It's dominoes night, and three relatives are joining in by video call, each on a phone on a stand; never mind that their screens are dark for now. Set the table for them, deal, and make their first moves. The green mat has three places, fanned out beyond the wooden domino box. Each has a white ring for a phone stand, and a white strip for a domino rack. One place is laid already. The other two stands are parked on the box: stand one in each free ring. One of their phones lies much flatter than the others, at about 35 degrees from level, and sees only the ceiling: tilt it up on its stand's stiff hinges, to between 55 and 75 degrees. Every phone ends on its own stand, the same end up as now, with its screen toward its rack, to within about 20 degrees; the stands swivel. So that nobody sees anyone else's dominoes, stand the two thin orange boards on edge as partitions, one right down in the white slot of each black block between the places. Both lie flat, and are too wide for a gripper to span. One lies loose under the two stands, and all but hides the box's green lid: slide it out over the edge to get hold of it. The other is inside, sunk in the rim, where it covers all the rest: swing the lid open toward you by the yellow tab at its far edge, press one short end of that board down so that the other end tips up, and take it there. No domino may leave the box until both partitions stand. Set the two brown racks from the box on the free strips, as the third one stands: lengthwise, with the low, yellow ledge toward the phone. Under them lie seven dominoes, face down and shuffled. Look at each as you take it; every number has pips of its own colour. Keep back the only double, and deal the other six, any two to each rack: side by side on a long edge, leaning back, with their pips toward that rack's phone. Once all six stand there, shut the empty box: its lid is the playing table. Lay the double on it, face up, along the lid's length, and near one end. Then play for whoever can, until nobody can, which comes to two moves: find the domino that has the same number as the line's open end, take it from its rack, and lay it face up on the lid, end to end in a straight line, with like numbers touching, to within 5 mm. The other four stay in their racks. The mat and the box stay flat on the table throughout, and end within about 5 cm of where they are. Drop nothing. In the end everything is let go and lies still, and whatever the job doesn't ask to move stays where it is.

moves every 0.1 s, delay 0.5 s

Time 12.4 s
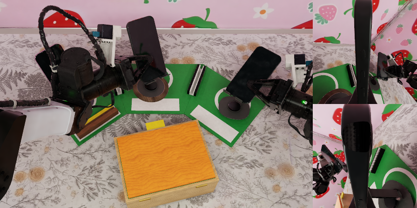C558 R556664369418512555533589530008 L494650378579510560553440440008

R502476509517498496493 L502476510513500494493
R502476508516498497493 L502476508513500494493
R501479506514498498493 L502478507512500494493
R500484503511499498493 L502480506511501494493
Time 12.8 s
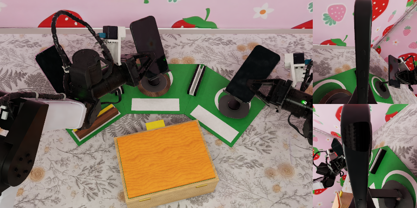C558 R555664370417511555533588533008 L495657386577508563554441441008

R499489501508499499493 L502479505511501495493
R499494500505500499493 L503478505511501495493
R500496500 L503478505511501495493
L502479504511501495493
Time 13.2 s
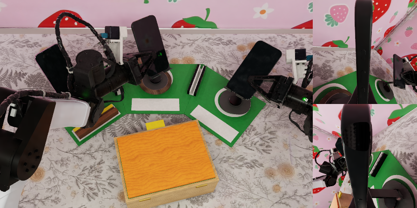C558 R556661372417508555535585540008 L496658388577507563554441440008

L502478503510501495493
L502478501510501495493
L502478501509501496493
L502478501509502496493
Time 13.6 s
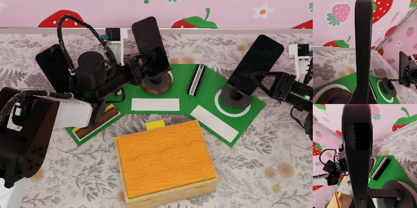C558 R556658372416505554535581547008 L496660389577505564554442440008

L502478501509502496493
L502479500508502496493
L501480500508501496493
L501484499506501497493
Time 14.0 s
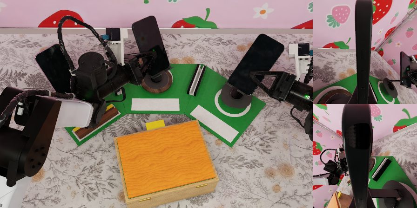C558 R556658372416505554535581547008 L496660389577504564554442439008

L501489499504501498493
L500495499
L500499499
hold
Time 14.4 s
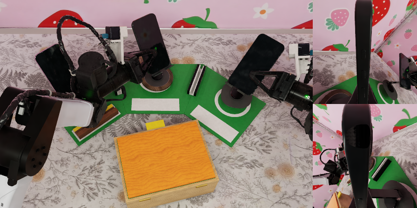C558 R556658372416505554535581547008 L496657390577499564553444436008

hold
hold
hold
hold
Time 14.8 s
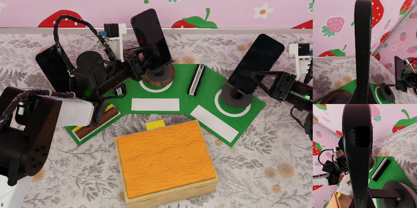C558 R556658372416505555536581546008 L496654390577496563551445434008

hold
R500504500499499501493 L499509502498499501493
R500509500498499501493 L498514503497499502493
R500511499 L498516504497499502493
R500514499497499501493 L499520504496499502493
R501516499496499501493 L498520503496499502493
R501516499496499501493 L498519503496499502493
R501515499497499501493 L498516502496499502493
